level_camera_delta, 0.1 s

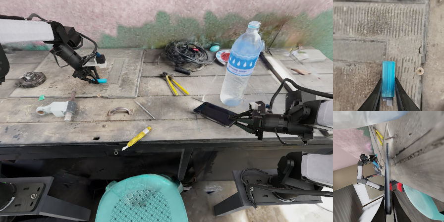R 228 406 303, -85 35 38, 23 91 -34, 9. L -327 448 563, 43 90 6, 8 3 -100, 24. Camera 483, 0 77 64, 100 -1 0

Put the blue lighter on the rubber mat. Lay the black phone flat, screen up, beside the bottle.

R498504497499499500493 L496513500498500500492
